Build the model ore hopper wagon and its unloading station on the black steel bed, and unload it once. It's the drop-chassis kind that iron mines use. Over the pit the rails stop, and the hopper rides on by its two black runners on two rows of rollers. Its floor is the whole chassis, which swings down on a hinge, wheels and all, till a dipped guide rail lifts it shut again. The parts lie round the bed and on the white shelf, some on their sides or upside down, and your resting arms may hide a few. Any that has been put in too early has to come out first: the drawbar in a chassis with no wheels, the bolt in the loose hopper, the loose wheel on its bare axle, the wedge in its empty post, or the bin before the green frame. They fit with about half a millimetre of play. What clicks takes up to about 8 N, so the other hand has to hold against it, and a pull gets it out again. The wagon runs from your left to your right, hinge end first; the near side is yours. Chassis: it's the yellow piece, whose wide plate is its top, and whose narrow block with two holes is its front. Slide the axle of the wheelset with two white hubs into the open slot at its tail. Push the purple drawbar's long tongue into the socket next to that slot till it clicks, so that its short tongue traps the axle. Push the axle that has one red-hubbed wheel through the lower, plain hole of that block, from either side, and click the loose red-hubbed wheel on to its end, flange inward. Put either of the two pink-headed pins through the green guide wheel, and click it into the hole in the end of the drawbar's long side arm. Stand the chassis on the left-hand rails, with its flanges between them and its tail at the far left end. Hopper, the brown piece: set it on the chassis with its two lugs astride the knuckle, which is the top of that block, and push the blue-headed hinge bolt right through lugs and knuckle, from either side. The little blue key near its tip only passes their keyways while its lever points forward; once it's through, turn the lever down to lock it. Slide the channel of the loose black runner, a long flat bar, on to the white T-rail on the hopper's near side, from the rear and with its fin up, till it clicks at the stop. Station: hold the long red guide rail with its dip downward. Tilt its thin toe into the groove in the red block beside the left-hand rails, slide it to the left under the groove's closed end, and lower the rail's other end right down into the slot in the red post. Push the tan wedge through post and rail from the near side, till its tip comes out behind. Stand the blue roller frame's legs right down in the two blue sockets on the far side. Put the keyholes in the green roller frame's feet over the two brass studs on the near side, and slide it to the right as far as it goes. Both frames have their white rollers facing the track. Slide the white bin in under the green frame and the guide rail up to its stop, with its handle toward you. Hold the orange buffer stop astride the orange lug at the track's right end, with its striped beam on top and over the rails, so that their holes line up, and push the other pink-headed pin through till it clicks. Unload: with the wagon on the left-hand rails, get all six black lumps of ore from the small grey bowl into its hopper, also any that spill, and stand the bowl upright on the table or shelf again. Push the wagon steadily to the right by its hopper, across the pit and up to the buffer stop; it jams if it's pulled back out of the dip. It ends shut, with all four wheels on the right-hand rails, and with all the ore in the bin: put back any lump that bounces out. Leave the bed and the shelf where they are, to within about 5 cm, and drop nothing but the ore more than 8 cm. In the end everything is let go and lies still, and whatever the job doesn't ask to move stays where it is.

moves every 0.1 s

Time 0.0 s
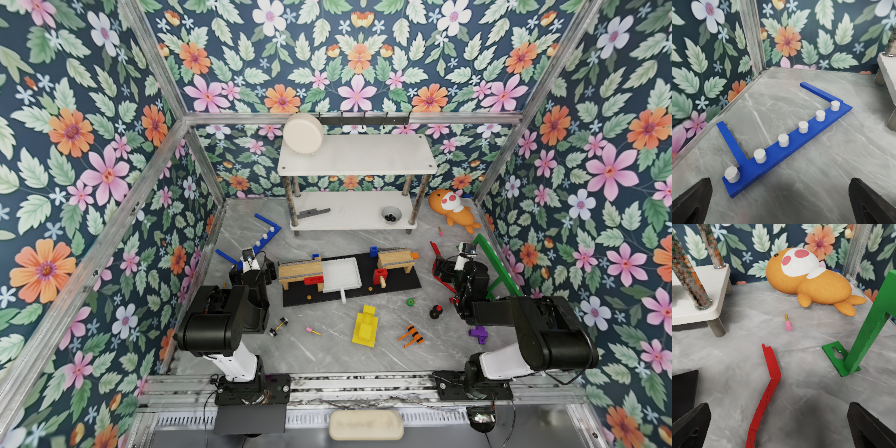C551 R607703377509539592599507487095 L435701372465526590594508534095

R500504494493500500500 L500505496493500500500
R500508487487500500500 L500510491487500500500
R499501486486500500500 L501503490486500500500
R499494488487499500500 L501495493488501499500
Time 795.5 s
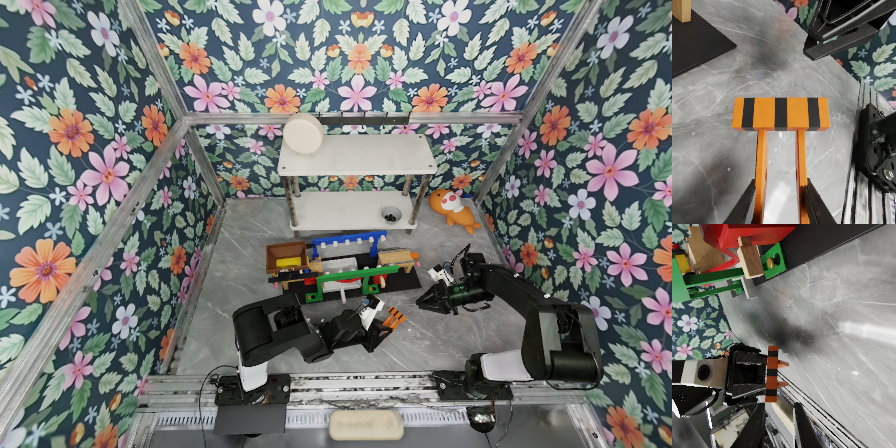C551 R569699333417556497555581481020 L548710320588539528546449427030

R487489479486493507500
R487490483487494507500
R488491485488495507500
R491491488489496506500
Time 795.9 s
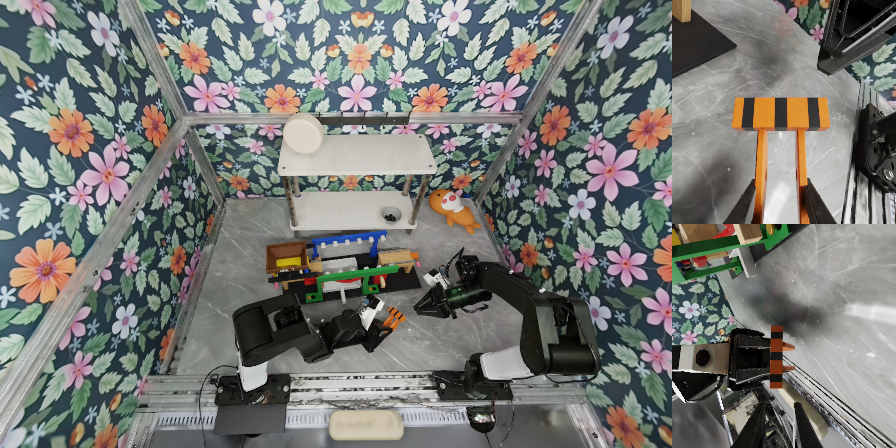C551 R566698328416552488554581477020 L548710320588539528546449427030

R491494491491496505500
R490496494493495504500
R489498494494495503500
R491498496495496503500
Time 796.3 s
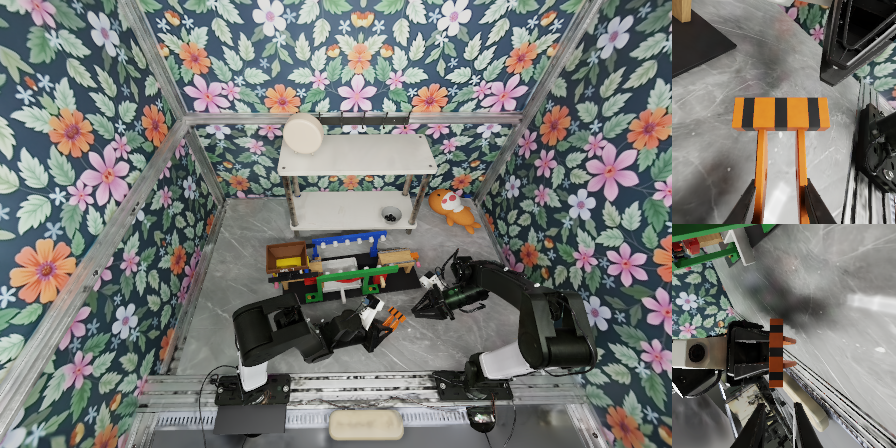C551 R564699326416551482554581477020 L548710320588539528546449427030

R494497498495498503500
R495496500496499503500
R496495500496499503500
R496495500497499503500
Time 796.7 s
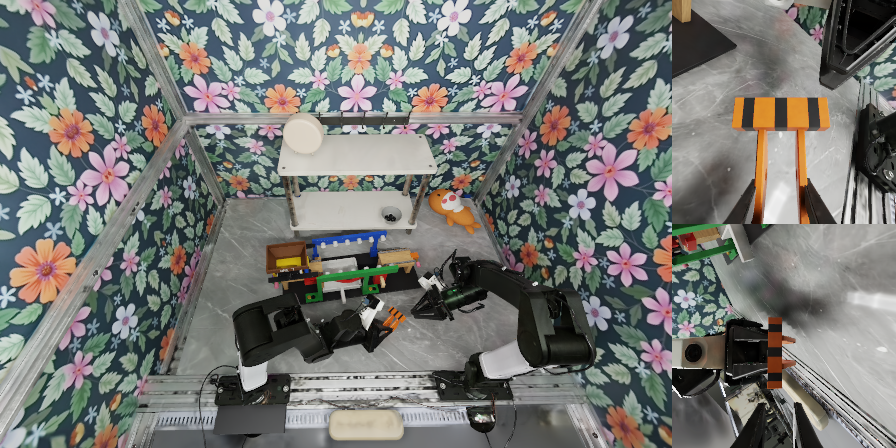C551 R564699326416551481554581478020 L548710320588539528546449427030

R496495500496499503500
R496496498496499502500
R497496497496500502500
R499497497
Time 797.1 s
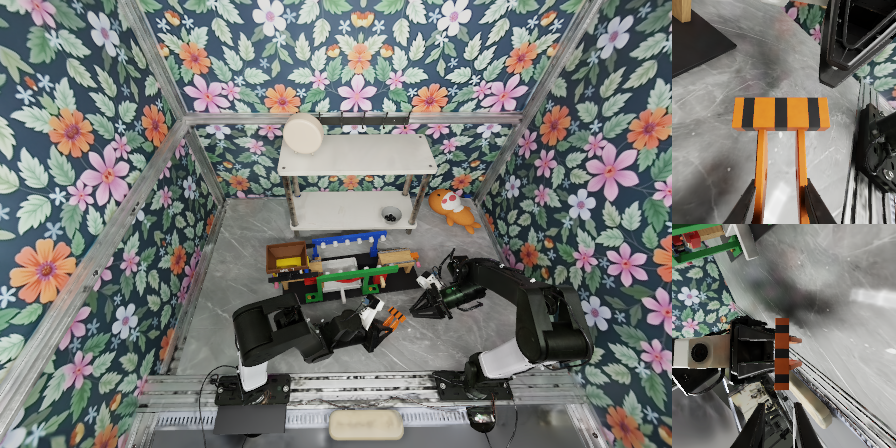C551 R563698326415548479552582476020 L548710320588539528546449427030

R500498498
hold
hold
hold
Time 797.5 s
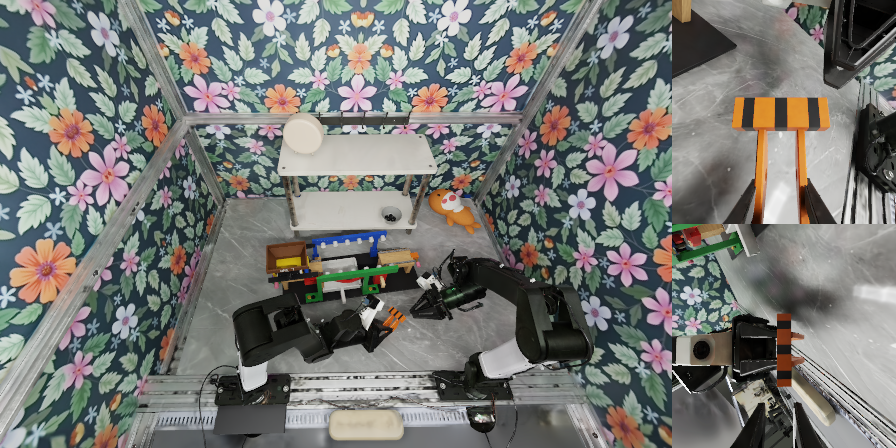C551 R563698326415548479552582475020 L548710320588539528546449427030

hold
R499502503502501500500
R496504504
R495505504503501500500
R494506502
R494506499
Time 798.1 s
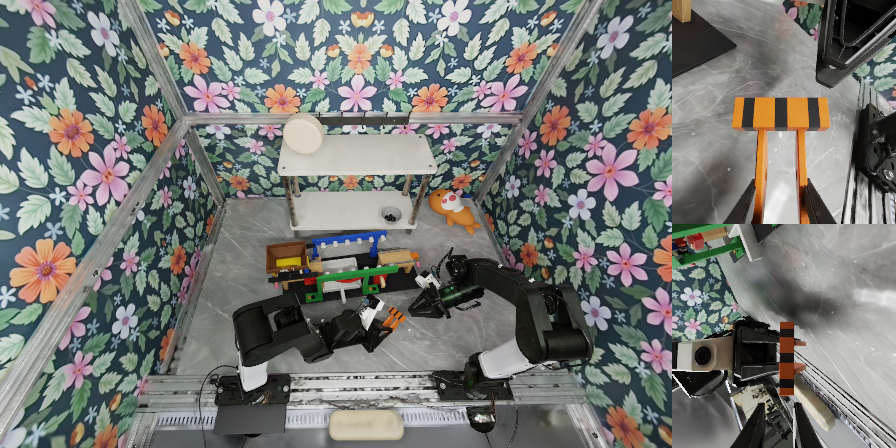C551 R562699327415548480552582476020 L548710320588539528546449427030

R494506497501502500500
R494506497
R494505498
R494505499
